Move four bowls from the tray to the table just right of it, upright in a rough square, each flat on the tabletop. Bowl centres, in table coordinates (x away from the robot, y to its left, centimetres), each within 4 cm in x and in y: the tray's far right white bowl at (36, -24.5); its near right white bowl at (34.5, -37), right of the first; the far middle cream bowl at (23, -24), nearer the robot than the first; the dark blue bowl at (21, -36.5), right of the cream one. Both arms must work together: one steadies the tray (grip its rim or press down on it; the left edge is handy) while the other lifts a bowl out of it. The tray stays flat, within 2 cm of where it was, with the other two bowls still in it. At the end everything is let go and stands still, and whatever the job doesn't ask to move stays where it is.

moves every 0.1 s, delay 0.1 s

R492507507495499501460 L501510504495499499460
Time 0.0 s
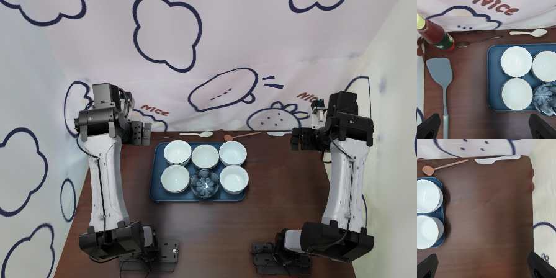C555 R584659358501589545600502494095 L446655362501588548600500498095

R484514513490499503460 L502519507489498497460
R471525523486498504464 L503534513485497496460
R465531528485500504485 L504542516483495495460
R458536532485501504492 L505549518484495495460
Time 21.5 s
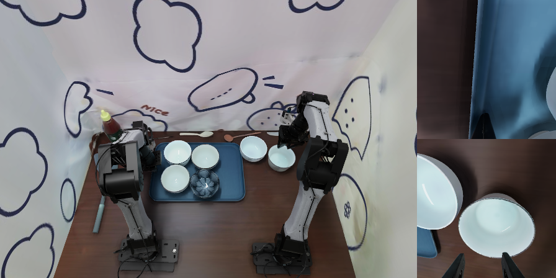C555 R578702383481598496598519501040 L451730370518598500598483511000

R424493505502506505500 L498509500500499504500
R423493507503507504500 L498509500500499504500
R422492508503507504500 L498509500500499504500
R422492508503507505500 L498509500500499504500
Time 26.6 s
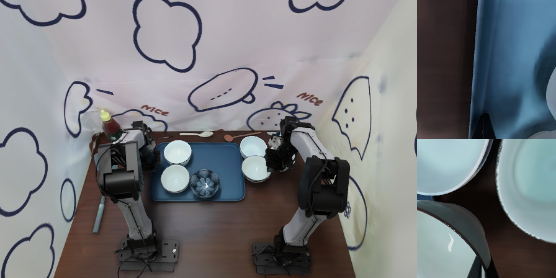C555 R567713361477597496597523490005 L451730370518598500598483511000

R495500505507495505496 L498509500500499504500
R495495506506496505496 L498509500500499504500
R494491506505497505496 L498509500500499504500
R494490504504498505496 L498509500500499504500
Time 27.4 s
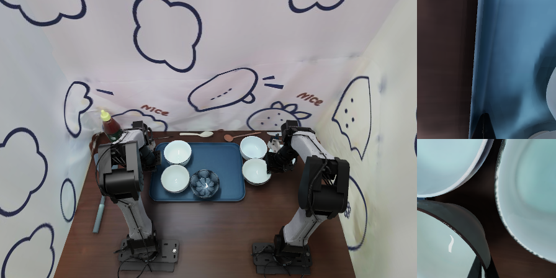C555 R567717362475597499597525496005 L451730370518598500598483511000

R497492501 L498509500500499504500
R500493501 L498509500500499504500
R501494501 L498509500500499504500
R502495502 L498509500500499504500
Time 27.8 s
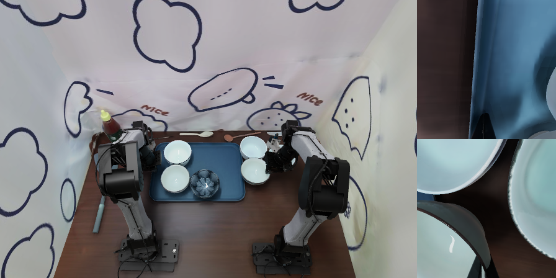C555 R566716362472596499596528498005 L451730370518598500598483511000

R501497501 L498509500500499504500
L498509500500499504500
L498509500500499504500
L498509500500499504500
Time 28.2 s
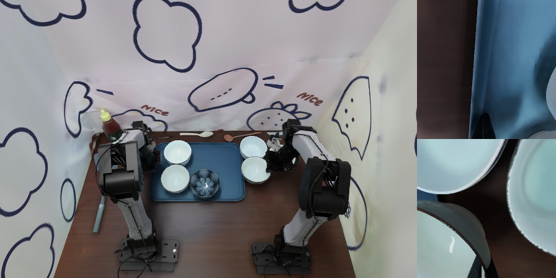C555 R566714362472596500596528498005 L451730370518598500598483511000

R501504499 L498509500500499504500
R502508498 L498509500500499504500
R502514495 L498509500500499504500
R501521493 L498509500500499504500
R500520493 L498509500500499504500
R500515496 L498509500500499504500
R501509500502500499522 L498509500500499504500
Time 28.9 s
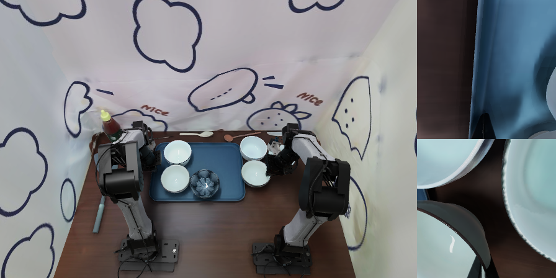C555 R566718360472596499596528497005 L451730370518598500598483511000

R501507500502500499522 L498509500500499504500
R500506498501500499516 L498509500500499504500
R501507497 L498509500500499504500
R501509496 L498509500500499504500
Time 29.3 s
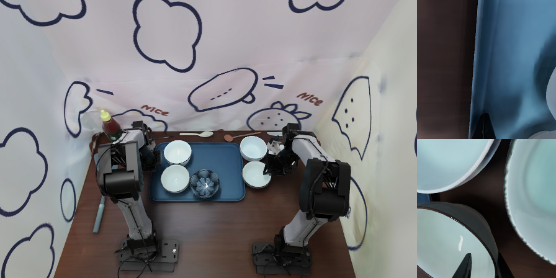C555 R566718361471596502596529498026 L451730370518598500598483511000

R502510496 L498509500500499504500
R505497496498500498514 L498509500500499504500
R508483498498500498514 L498509500500499504500
R512464498499500498508 L498509500500499504500
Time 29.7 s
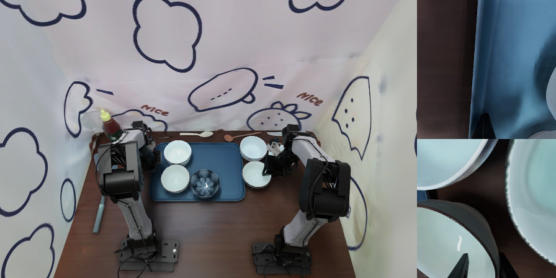C555 R566718360471596501596529497036 L451730370518598500598483511000

R515447498 L498509500500499504500
R489449494 L498509500500499504500
R461459488496499498500 L498509500500499504500
R435479484493499499500 L498509500500499504500
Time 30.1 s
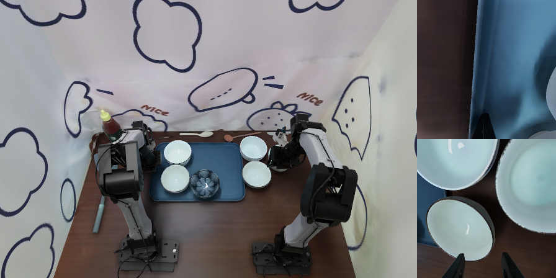C555 R567704363472596506596528498040 L451730370518598500598483511000

R426491486493501499500 L498509500500499504500
R428497492495505498500 L498509500500499504500
R430498496497508497500 L498509500500499504500
R432499501499509497500 L498509500500499504500
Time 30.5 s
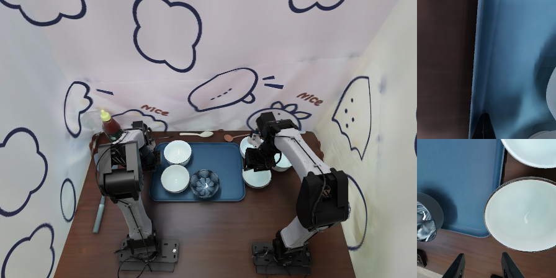C555 R542701356472596497596528504040 L451730370518598500598483511000

R434501506500509497500 L498509500500499504500
R445510509500510497500 L498509500500499504500
R455518508500509497500 L498509500500499504500
R474522508501509497500 L498509500500499504500
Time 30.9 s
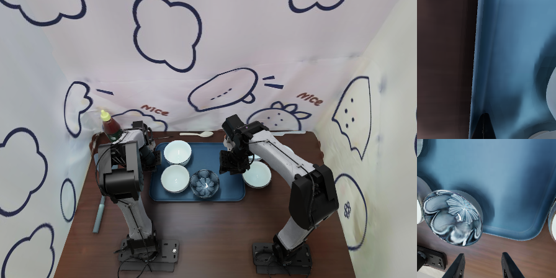C555 R520701353472596496596528503040 L451730370518598500598483511000

R487523509502507498500 L498509500500499504500
R496519508501506498500 L498509500500499504500
R500515507500504497500 L498509500500499504500
R500510507501503497500 L498509500500499504500
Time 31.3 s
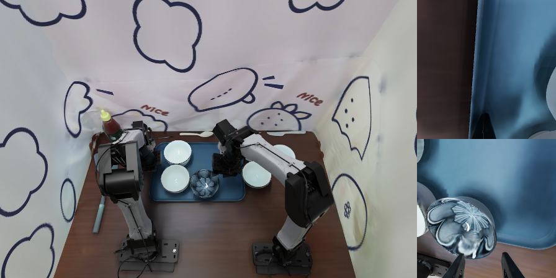C555 R516705353472596498596528499040 L451730370518598500598483511000

R500509506501502497500 L498509500500499504500
R501509505500502497500 L498509500500499504500
R501509503500502497500 L498509500500499504500
R501508502499501497500 L498509500500499504500
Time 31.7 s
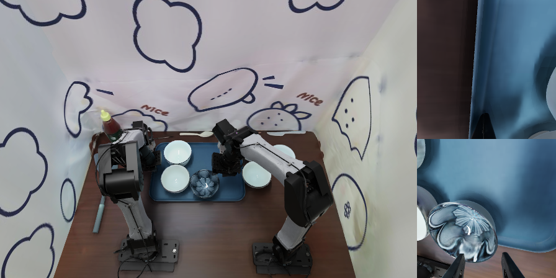C555 R515706354472596499596528498040 L451730370518598500598483511000

R501506501 L498509500500499504500
R500503500 L498509500500499504500
L498509500500499504500
L498509500500499504500
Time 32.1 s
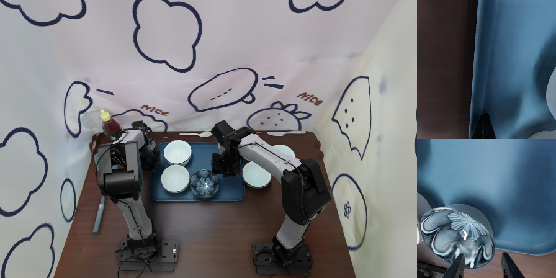C555 R516708354474597499597526497040 L451730370518598500598483511000

L498509500500499504500
L498509500500499504500
L498509500500499504500
R499505498 L498509500500499504500
R499511496 L498509500500499504500
R499522493 L498509500500499504500
R499528491 L498509500500499504500
R498526493 L498509500500499504500
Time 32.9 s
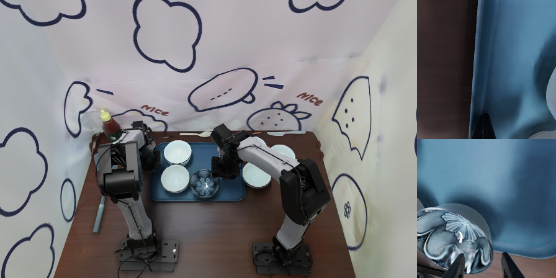C555 R516713352475597498597525497040 L451730370518598500598483511000

R497521497503501501500 L498509500500499504500
R496513501503501502500 L498509500500499504500
R496508503503501502500 L498509500500499504500
R497503504503501501460 L498509500500499504500
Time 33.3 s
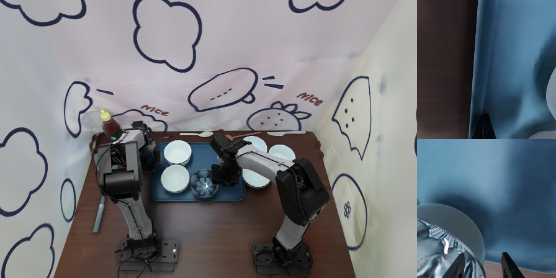C555 R516720350475597498597524497040 L451730370518598500598483511000

R498501503502501501460 L498509500500499504500
R500501501501500500483 L498509500500499504500
R501501500500500500494 L498509500500499504500
R501501500500500500494 L498509500500499504500
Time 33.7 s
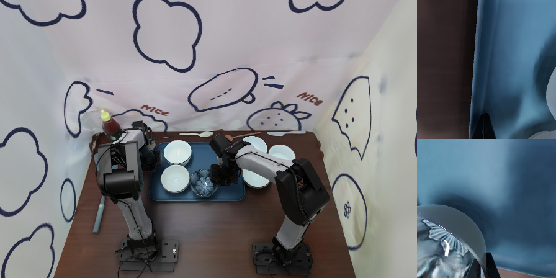C555 R515720350475597499597525497007 L451730370518598500598483511000

R501500500500500500494 L498509500500499504500
R501492500 L498509500500499504500
R501483500 L498509500500499504500
R503467498 L498509500500499504500
R505450498 L498509500500499504500
R522449485 L498509500500499504500
R540454472503500504494 L498509500500499504500
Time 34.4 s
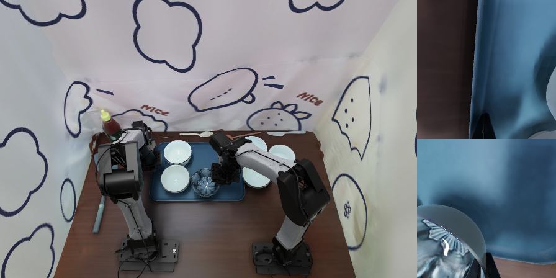C555 R517715350478597498597522496007 L451730370518598500598483511000

R559469458502499503494 L498509500500499504500
R566484451 L498509500500499504500
R565492453498496501494 L498509500500499504500
R562493458498495502494 L498509500500499504500
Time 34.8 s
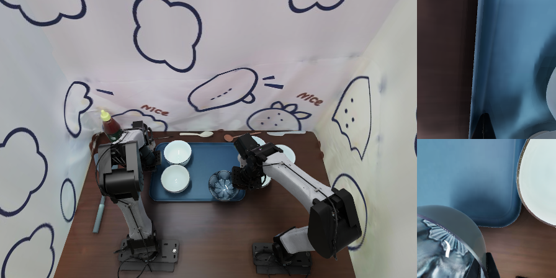C555 R536707340477597502597523493007 L451730370518598500598483511000

R562492464499494503494 L498509500500499504500
R563492466499492504494 L498509500500499504500
R564493474499490504494 L498509500500499504500
R563494481500488505494 L498509500500499504500
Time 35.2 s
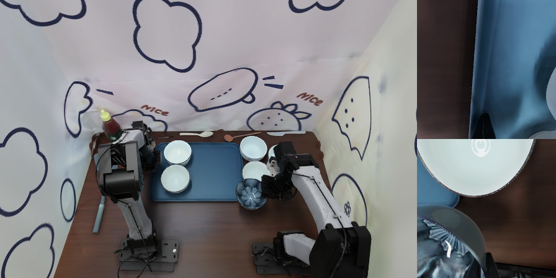C555 R561706332478598503597522486007 L451730370518598500598483511000

R560494497500486505494 L498509500500499504500
R558493514501485505494 L498509500500499504500
R553493534504485504494 L498509500500499504500
R549495544505487502494 L498509500500499504500
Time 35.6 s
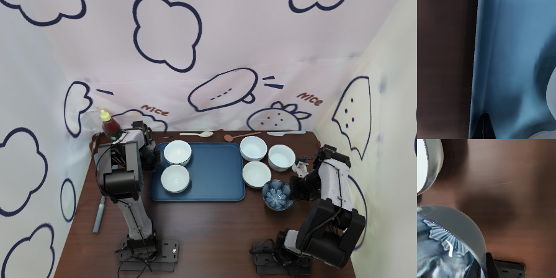C555 R583708333475597498596524487007 L451730370518598500598483511000

R535505541505490502494 L498509500500499504500
R525513535504494501494 L498509500500499504500
R510516519503496502494 L498509500500499504500
R504514509502497502494 L498509500500499504500
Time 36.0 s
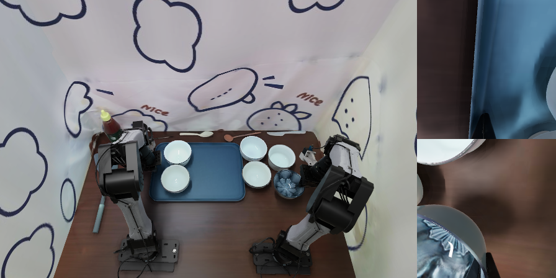C555 R595712346475597498597525495007 L451730370518598500598483511000

R500505505503498502494 L498509500500499504500
R498501501502499502494 L498509500500499504500
R496499498501499503494 L498509500500499504500
R496498498500499503494 L498509500500499504500
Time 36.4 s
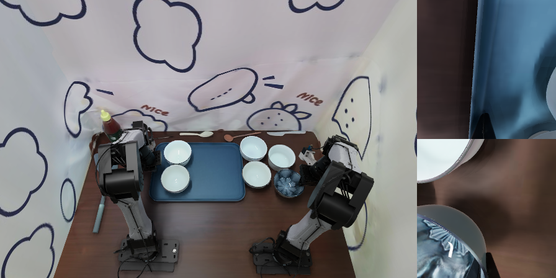C555 R596716348476597500597524497007 L451730370518598500598483511000

R495497497500499504494 L498509500500499504500
R495496497500499504494 L498509500500499504500
R495496497499500504494 L498509500500499504500
R495496497499500504494 L498509500500499504500
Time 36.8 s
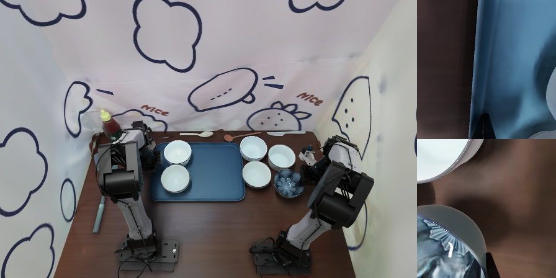C555 R596716348476597500597524497007 L451730370518598500598483511000

R495497499500500503494 L498509500500499504500
R497497500 L498509500500499504500
R499497502 L498509500500499504500
R500498502 L498509500500499504500
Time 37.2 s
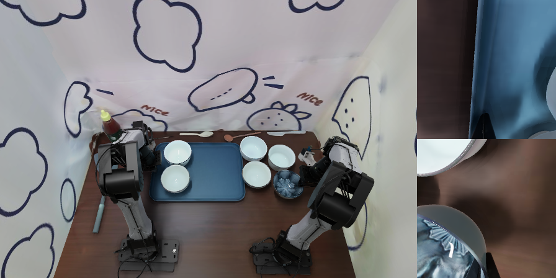C555 R595715347473596499596527497007 L451730370518598500598483511000

R501498502 L498509500500499504500
R501499502 L498509500500499504500
L498509500500499504500
L498509500500499504500
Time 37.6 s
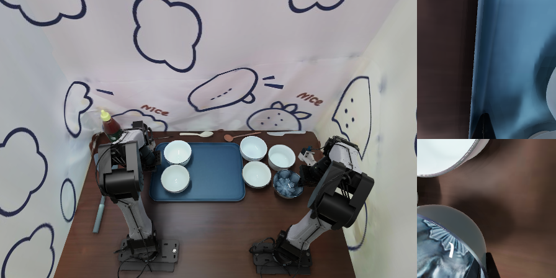C555 R595715347473596499596527497007 L451730370518598500598483511000

L498509500500499504500
R500504499 L498509500500499504500
R499508498 L498509500500499504500
R498516496 L498509500500499504500
R497522493 L498509500500499504500
R497520493 L498509500500499504500
R499514496 L498509500500499504500
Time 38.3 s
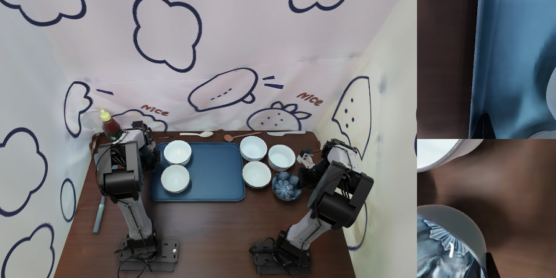C555 R594719346473596499596527497007 L451730370518598500598483511000

R501508500501500499520 L498509500500499504500
R501506500501500499520 L498509500500499504500
R501505499500500499516 L498509500500499504500
R502505498 L498509500500499504500
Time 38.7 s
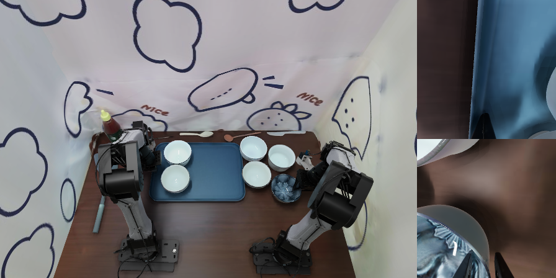C555 R594720346472596500596528497025 L451730370518598500598483511000

R502505498 L498509500500499504500
R501505498 L498509500500499504500
R505492497499500499514 L496497500500499504500
R508478498499500499514 L495484500500499504500
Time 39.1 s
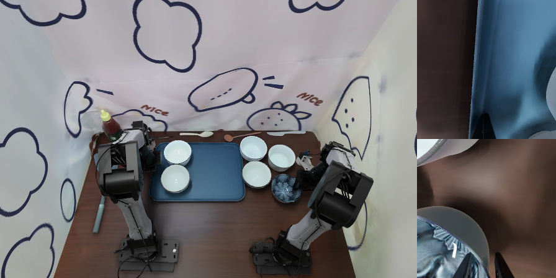C555 R594721346472596500596528497029 L451730370518598500598483511000

R511457498499499496508 L493463501500499504500
R511440498499499492500 L491443501500499504500
R502430495498498490540 L491425503
R493427491497499490540 L493416498
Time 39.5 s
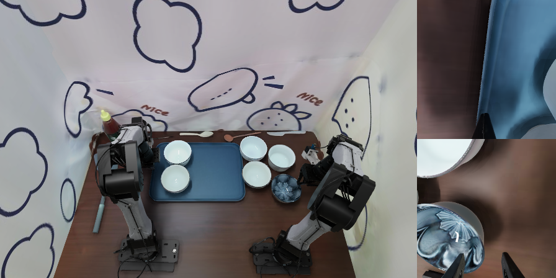C555 R598709348477597503597523497049 L449723372513599500598487512000

R488438488495500491535 L498423492500500499540
R486450486493501491515 L500434486498501498540
R490470486493502494508 L504456483496501497540
R495484488494503496500 L505471483497501497540
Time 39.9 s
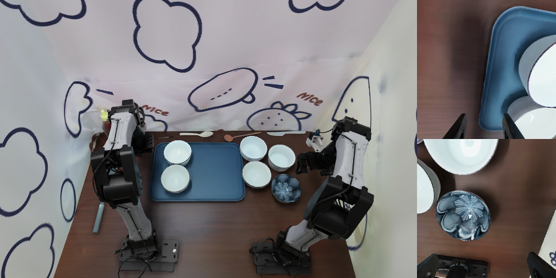C555 R596691348486599503599514500094 L445705375511599503599489513043

R499492490495503498500 L507480486498501498540
R500494493497502498500 L507482490500501498529
R500494496499502498500 L506482494502501498513
R501494498 L506482495503501498505
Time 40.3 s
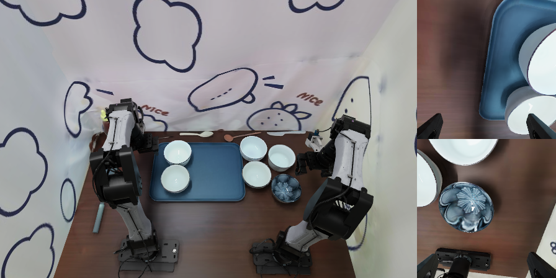C555 R595689346487599499599513498094 L445703372512599498598488513092

R501494499 L506483498503501498500
R501495499 L505486500503501498500
R500497499 L505492501
R499498500 L504499500
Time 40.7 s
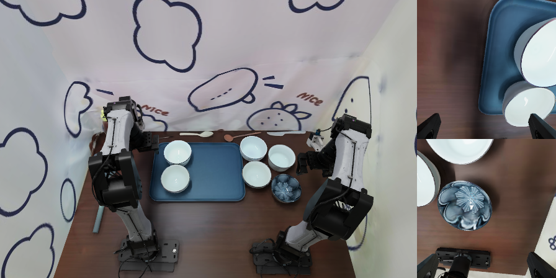C555 R595688345489599499599511496094 L446698371512599501598488512094

L503502500
L501502500
hold
hold
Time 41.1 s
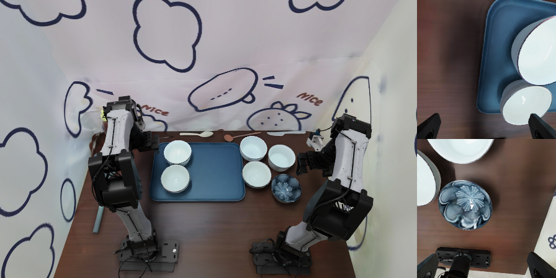C555 R595688345489599499599511497094 L446698371514599501598486512094

hold
hold
hold
hold
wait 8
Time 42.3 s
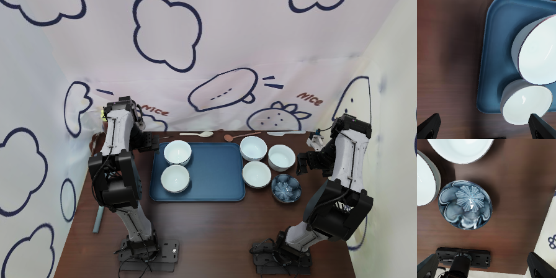C555 R595688345489599499599511497094 L447698371514599500598486512094

hold
hold
hold
hold
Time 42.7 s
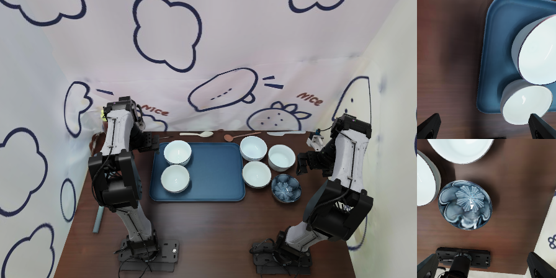C555 R595688345489599499599511497094 L447698371514599500598486512094

hold
hold
hold
hold
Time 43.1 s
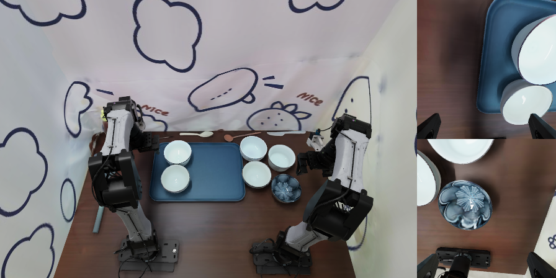C555 R595688345489599499599511497094 L447698371514599500598486512094

done
